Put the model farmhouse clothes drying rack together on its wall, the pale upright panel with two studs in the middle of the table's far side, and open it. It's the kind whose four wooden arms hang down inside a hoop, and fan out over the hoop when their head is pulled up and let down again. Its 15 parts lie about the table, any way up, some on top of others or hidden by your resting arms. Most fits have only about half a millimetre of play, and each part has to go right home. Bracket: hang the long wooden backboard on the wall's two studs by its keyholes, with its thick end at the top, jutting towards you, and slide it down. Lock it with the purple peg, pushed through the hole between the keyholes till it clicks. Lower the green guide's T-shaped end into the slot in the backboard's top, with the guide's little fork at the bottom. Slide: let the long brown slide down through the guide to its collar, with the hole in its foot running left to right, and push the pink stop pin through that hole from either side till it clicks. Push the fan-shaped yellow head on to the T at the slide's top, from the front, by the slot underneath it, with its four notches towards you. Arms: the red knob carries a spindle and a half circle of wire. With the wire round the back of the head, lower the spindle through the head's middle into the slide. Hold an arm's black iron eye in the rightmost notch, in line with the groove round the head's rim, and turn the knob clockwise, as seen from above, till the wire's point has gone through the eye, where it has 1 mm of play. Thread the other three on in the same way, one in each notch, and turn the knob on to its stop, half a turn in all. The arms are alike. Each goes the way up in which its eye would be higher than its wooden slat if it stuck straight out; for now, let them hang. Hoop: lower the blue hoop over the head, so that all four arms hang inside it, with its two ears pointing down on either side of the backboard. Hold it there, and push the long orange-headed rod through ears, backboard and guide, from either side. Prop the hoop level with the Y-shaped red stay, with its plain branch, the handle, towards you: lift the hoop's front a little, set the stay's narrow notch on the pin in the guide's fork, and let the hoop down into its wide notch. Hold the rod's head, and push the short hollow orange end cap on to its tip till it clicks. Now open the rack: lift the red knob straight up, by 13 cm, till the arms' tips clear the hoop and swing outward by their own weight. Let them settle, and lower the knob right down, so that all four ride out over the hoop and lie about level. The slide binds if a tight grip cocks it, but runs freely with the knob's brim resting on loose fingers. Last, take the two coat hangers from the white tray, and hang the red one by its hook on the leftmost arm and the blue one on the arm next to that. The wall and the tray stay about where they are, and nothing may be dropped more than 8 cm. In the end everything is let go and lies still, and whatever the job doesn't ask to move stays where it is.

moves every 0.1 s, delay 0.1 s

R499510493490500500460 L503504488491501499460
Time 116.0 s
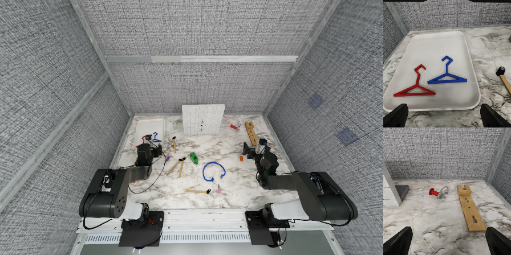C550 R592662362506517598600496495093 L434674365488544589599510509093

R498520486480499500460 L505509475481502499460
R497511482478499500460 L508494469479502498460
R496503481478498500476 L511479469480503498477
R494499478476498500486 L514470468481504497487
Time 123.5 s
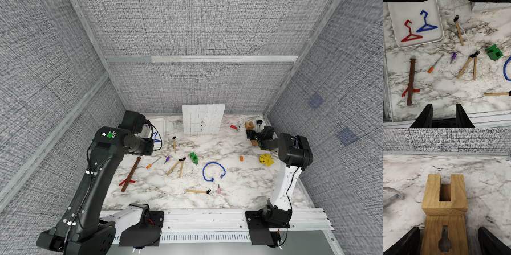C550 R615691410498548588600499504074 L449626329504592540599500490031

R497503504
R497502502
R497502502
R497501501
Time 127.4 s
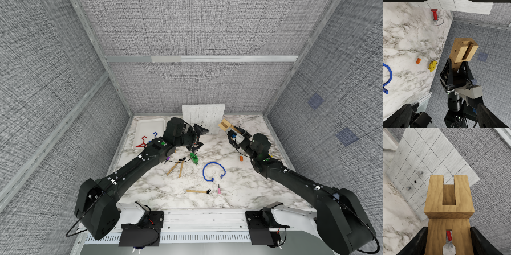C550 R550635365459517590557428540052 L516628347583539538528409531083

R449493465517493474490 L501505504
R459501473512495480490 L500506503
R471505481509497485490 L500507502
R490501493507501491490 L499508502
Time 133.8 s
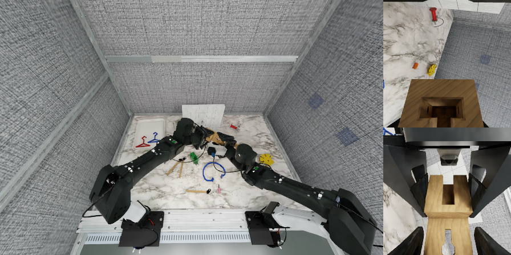C550 R529634352452515586528409531065 L525633352583539539528409531052

hold
R507502489497501499500 L487502506508494514490
R514505478494502497500 L473505512517488528490
R510488473492502499500 L469503522524486538490
R503479474490502500500 L468501528528487543490
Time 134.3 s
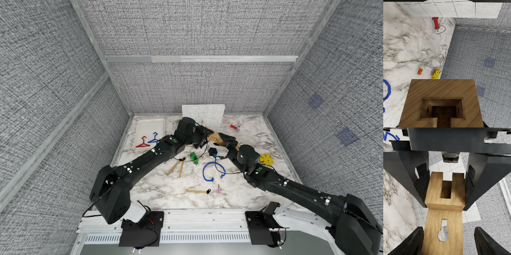C550 R530631348451515586528410532065 L523633354576546546538411525052

R488461483487499504500 L472503536528490546490
R478443491486497507500 L477512542527491548490
R481441501485493512500 L480526543523491550490
R486451508482490515500 L481533540521491551490
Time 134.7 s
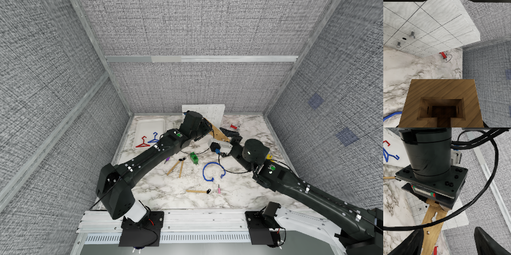C550 R526609343447515584536415538065 L520629364553552567567426505052

R504481521479488515500 L481529536519491550490
R519497531478487516500 L482522535519491547490
R531509538478487518500 L483519532517491544490
R532510539480485521500 L484521529515492541490
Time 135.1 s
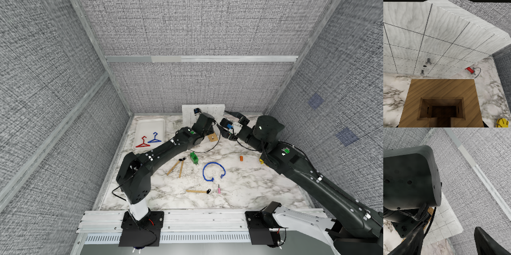C550 R534597355441517579551431552065 L519638376523556580594465498052

R529517540483485522500 L487520524511493535490
R527522541487486523500 L490518520508494529490
R513539533491487521500 L492510516506495520490
R502557525492488519500 L492505514505496514490
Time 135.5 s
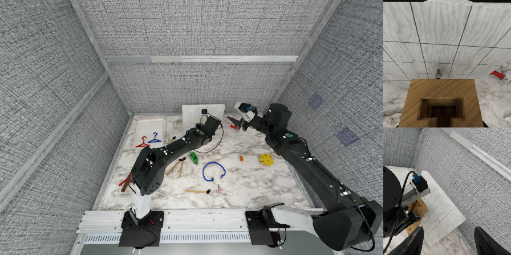C550 R549605372434516574561454564065 L519645382506553584600492498052

R489573515493488516500 L491502512504496509490
R485574511494489515500 L491501513503496507490
R485572510496491515500 L490502513502496505490
R485569509497492515500 L490503513501496505490
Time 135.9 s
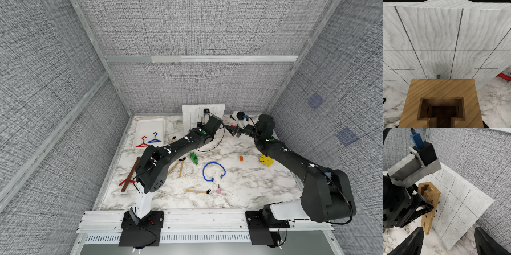C550 R546630376426516566560471575065 L520645385504551586600496498052

R485569508498492514500 L488504511501496505490
R486570507497493514500 L487505511501496505490
R486570504496493512500 L487507508500496505490
R486570501495494511500 L488507507500496505490
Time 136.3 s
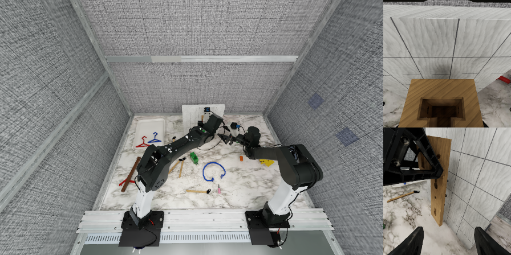C550 R543658381422513561559488580065 L520644386504551586600496497052

R489556497496495508500 L489507506500496504490
R491540497498496506500 L488506506500496504490
R494513498502497504500 L488506505500496504490
R496499499504497503500 L489506505500496504490
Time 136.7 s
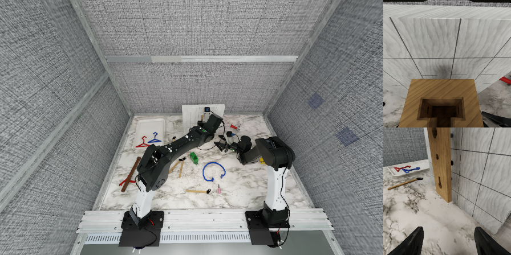C550 R541679381419514557558501582065 L520644387503551586600497498052

R497497497503498501500 L492504503500497504490
R497501496502498500500 L496502501
R498504496
R498504496
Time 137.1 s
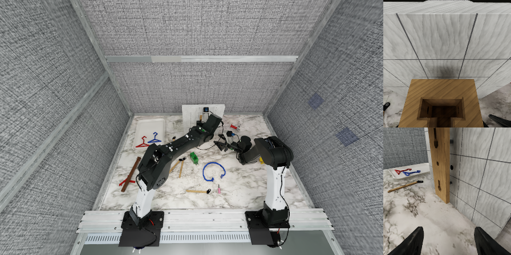C550 R540677381418510557557499582065 L518645388499550587600500501052

R498505496
R498506496 L500501498
R499507497
R500506497
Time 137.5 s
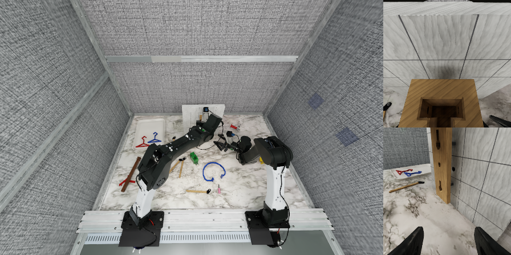C550 R540677381418510556556499583065 L517646388499550586600500501052

R500504498
R501502499
R500502499
hold
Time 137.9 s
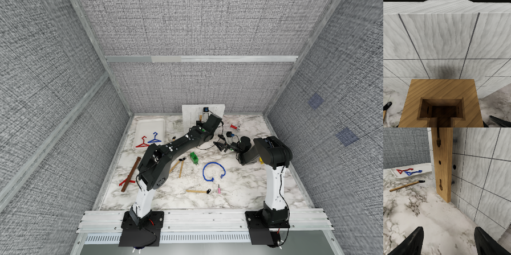C550 R540678381418510556556499583065 L517646388498551586600501501052

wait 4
L500499502
L499499505
L499499506
L499499506
L499501506499499499490
L499503506
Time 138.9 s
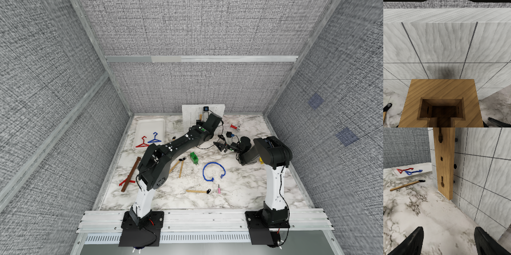C550 R539678380418510556556499583065 L517644389499550587600500501052

L500504505
L499506503
L499506503
L499506503
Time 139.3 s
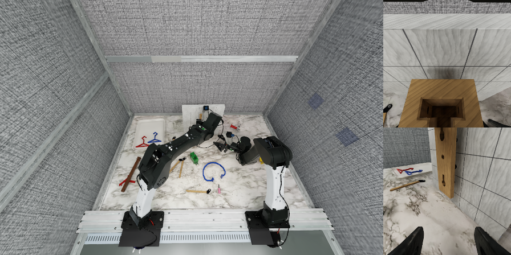C550 R539678380418510556556499583065 L517644389498550587600500502052

L499506503
L500505502
L501503501
hold
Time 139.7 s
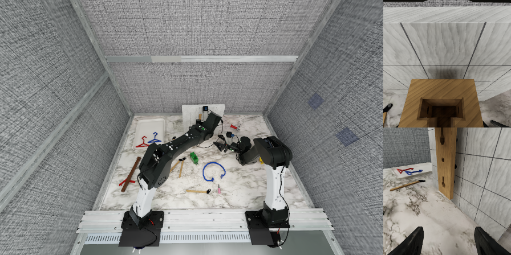C550 R539678380418510556556499583065 L517645390498551586600501502052

L502499500
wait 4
L500499501
L500499502
L500499502
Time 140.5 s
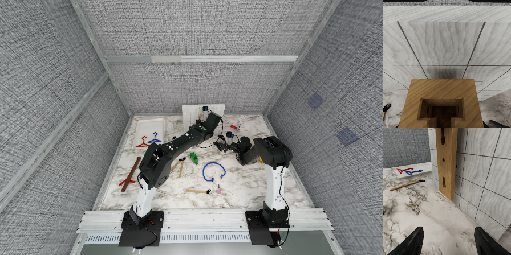C550 R539678380418510556556499583065 L517645390498551586600500502052

L499501502
L499502502
L498502502
L498501502
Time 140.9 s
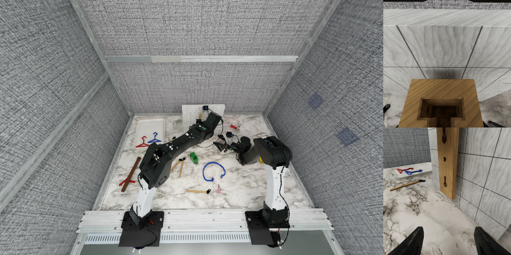C550 R539678380418510556556499583065 L517645391499551586600499502052

L498501502
L499500502
hold
hold
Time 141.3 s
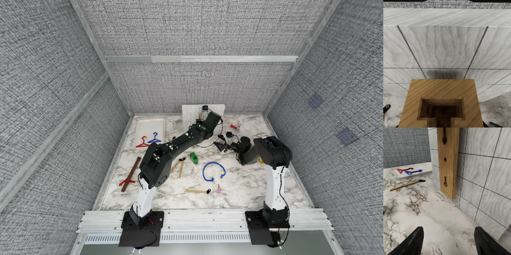C550 R539678380418510556556499583065 L517645391498551586600499503052

L500501500
L500500501
hold
L499501502
L499501503
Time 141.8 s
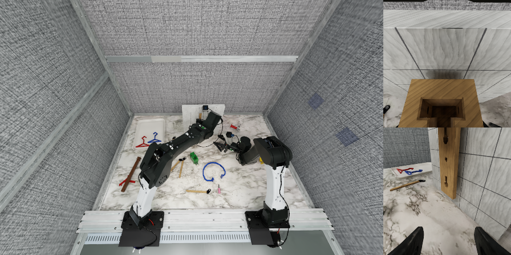C550 R539678380418510556556499583065 L517645391498551586600499502052

L500501503
L500500502
hold
hold
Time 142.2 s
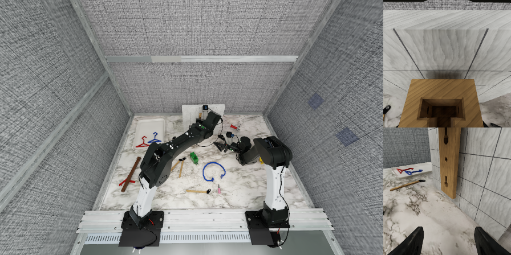C550 R539678380418510556556499583065 L517645392498551586600500502052

L500500505
L500500509
L500500511
L500501512
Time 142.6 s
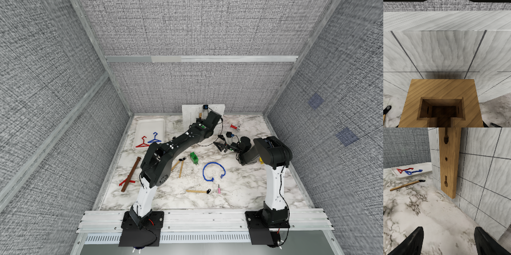C550 R539678380418510556556499583065 L517645393498552586600501502052

L500501508
L500501504
L500501502
hold
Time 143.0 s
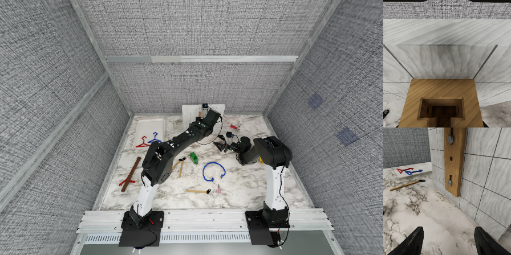C550 R539678380418510556556499583065 L517645395498551586600500502052

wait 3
L501502500
L502504499500500500490
L502506498500501501490
L502508496
L502511496
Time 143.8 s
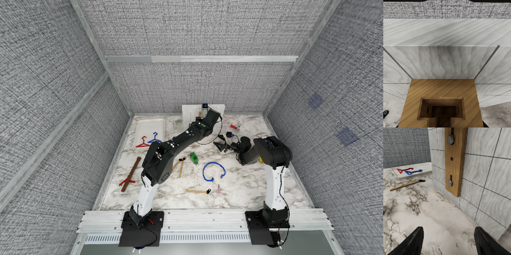C550 R539678380418510556556499583065 L517645395498551586600500502052

L501514496
L501515496
L501514497
L501511497
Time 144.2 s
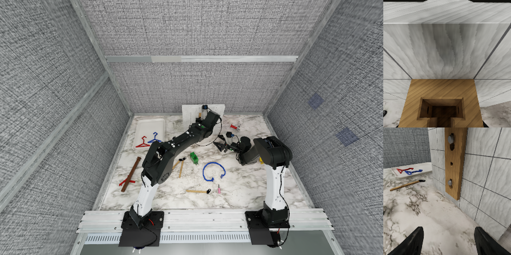C550 R539678380418510556556499583065 L517648395498551586600500502052

L501509497
L501507497
L501507496
L501507496
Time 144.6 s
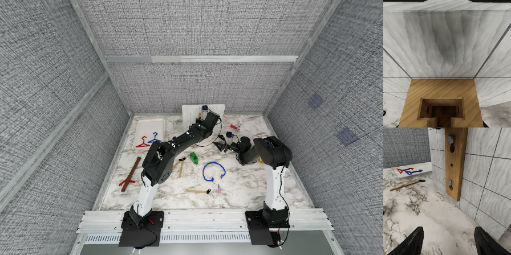C550 R539678380418510556556499583065 L517649395499551586600500502052

L501507496
L501506497
L500505497
L499505498
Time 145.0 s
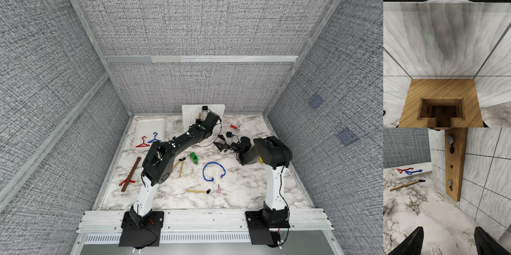C550 R539678380418510556556499583065 L517649395498551586600500502052

L499505498
L499505498
L499505498
L499505498
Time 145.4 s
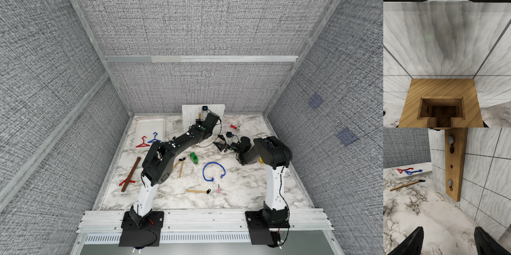C550 R539678380418510556556499583065 L517649395498550587600500502052

L499505498
L499505498
L499505498
L499504498
L499504498
L499504498497500501514
L499504498498500501514
L499504498498500501513
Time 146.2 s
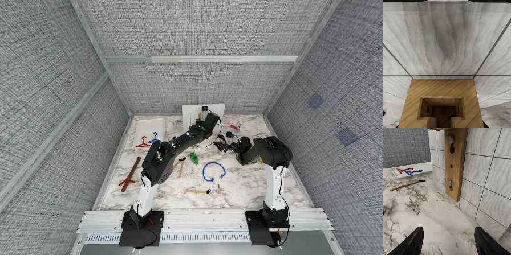C550 R539678380418510556556499583065 L517650395498551586600501502058

hold
L503492504
L503491504502500498500
L503491504502500498500
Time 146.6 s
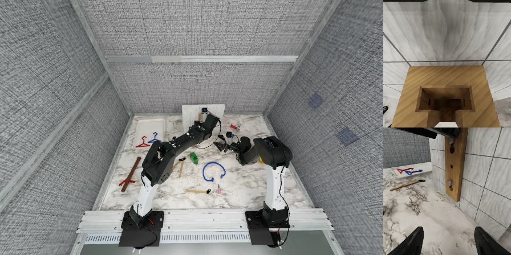C550 R539678380418510556556499583065 L516653394497554584600503502065

L503490504502500498500
L502490503502500498500
L501493502
L501497501
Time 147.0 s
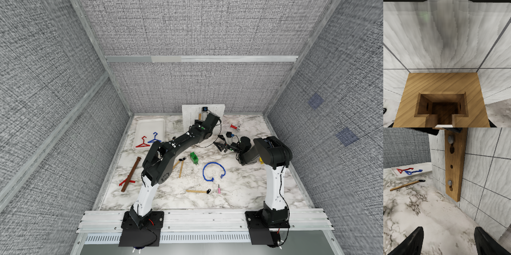C550 R539678380418510556556499583065 L517651394498553585600501502065

L501498501
hold
hold
hold
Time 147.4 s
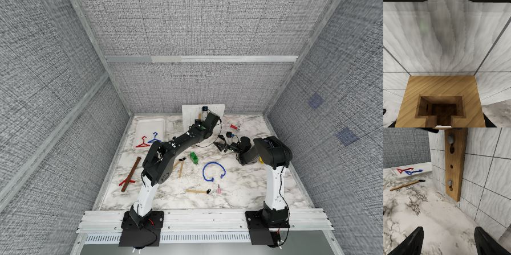C550 R539678380418510556556499583065 L517650395498552585600501502065

hold
L499499487497501501500
L498496473495502502500
L488502460487507504471
L479505448481512506471
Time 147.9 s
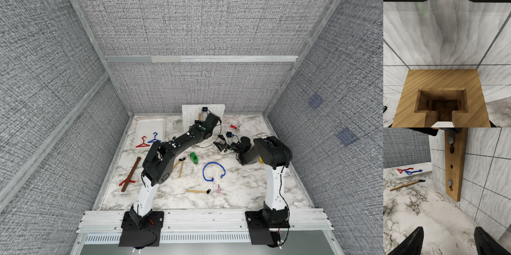C550 R539678380418510556556499583065 L517654391499557582600503499052

L461508447474515507484
L444519439466517511485
L431530432460518515485
L420541428456518519490
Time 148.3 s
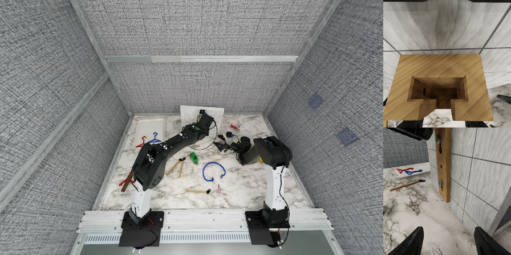C550 R539678380418510556556499583065 L511654383512568572598501482052

L410551425452517523490
L401561421448515527490
L392573413442515530490
L381586403435515535490
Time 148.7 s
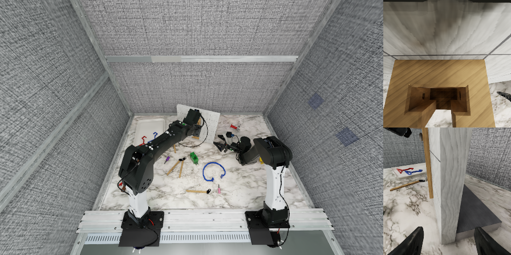C550 R539678380418511556556499583065 L503652381522575562594501465051

L371597395430514538490
L359607387423514541490
L360607387424513542490
L361608387424512542490
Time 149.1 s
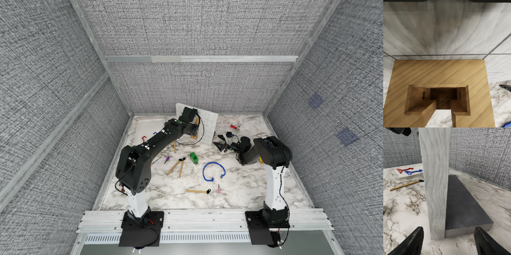C550 R539678380418511556556499583065 L500651381525576560592501460051

L361607387424512542490
L361607387424512542490
L363607386424512542490
L364607387425511542490
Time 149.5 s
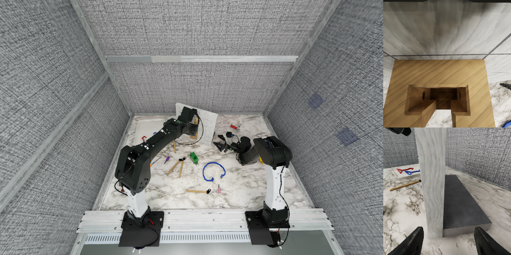C550 R539678380418511556556499583065 L499651381526576559591501458051

L359611384422511543490
L361610385422511542490
L362611385422510543490
L362610385422510543490
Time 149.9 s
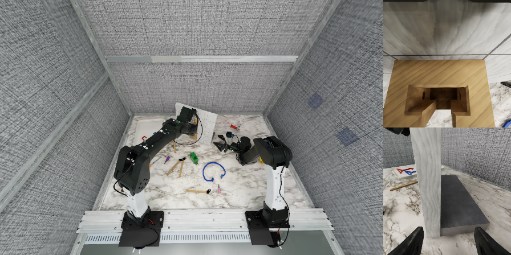C550 R539678380418511556556499583065 L499651381527576559590501457051

L362611385422510543490
L362610385422510543490
L362610385422510543490
L362610385422510543490
L362610385422510543490
L362610385422510543490
L362610385422510543490
L362610385422510543490
L362611385422510543490
L362610385422510543490
L500500500500500500490
hold
L498503498
L496505497
L496506496
L495507495499500501490
L495508493500499500490
L495508493501499500490
L495508493
L495508493500499500490
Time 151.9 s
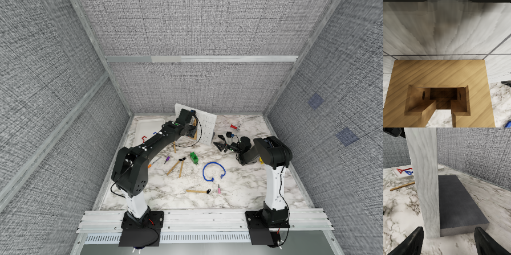C550 R539678380418511556556499583065 L498653379528574561590501457052

L495506495
L496505495
L497501498
L509490500503501498500
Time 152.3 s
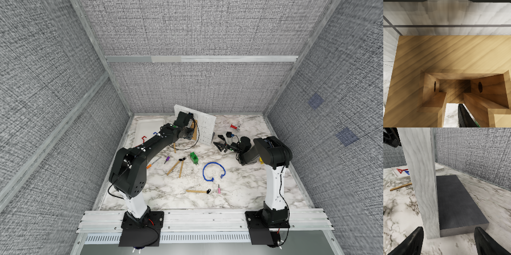C550 R539678380418511556556499583065 L493658378523578558592503460036

L518483499505503496500
L500500500500500500500
hold
L503499499
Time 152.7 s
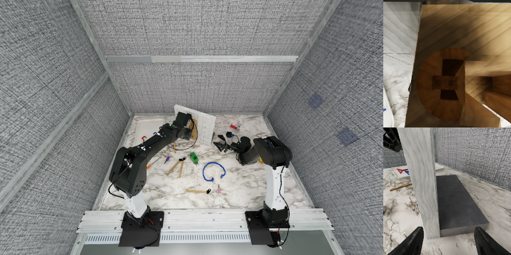C550 R539678380418511556556499583065 L489659378520579558593504462036

L510498497
L515497495501503498500
L514497496501503498500
L513497496501503498500
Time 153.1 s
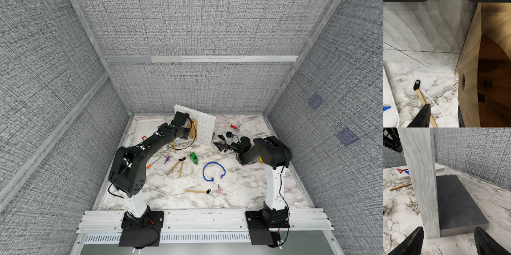C550 R539678380418511556556499583065 L487659379518579558593505464036

L512497496500503498500
L510498497500503498500
L507498498
L505498498
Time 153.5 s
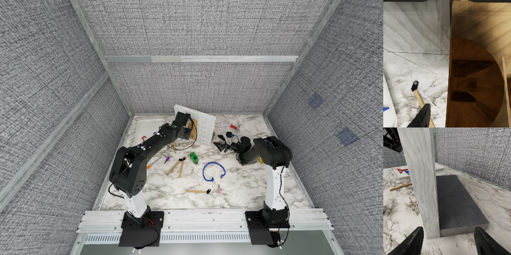C550 R539678380418511556556499583065 L489659379518579559593505464036

L503499498
L502499499
L502499499
L501499499
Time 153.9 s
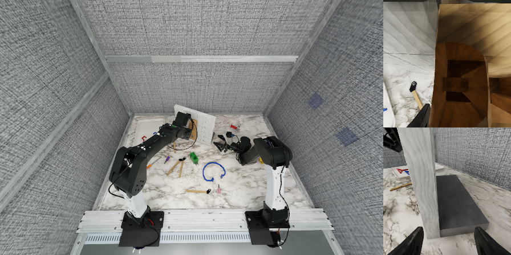C550 R539678380418511556556499583065 L490659379520579558593504463036

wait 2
L498493494
L495488488
L492482483
L489477480
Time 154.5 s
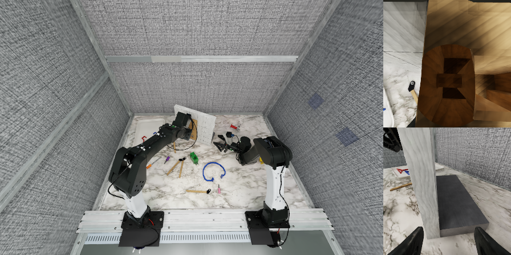C550 R539678380418511556556499583065 L490659377521580557592503461036

L487472482502498500500
L486467487505496499500
L486464489506496499500
L486464489507496499500
